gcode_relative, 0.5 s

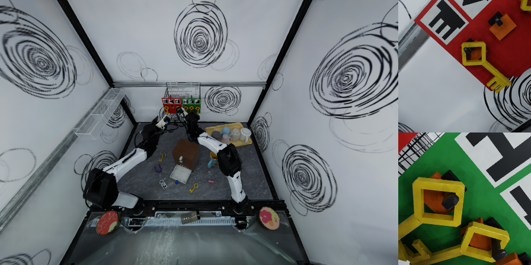R 557 -16 305, 100 2 -7, 6 -68 74, 46. L 463 191 328, 100 -1 -3, -3 -69 -72, 46. Camera -121 -57 892, 64 -1 -77, -1 -100 1

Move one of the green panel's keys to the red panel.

T1 G91 G1 X-63.7 Y-11.9 Z-19.7 A11.2 B9.2 C1.5 S45.8
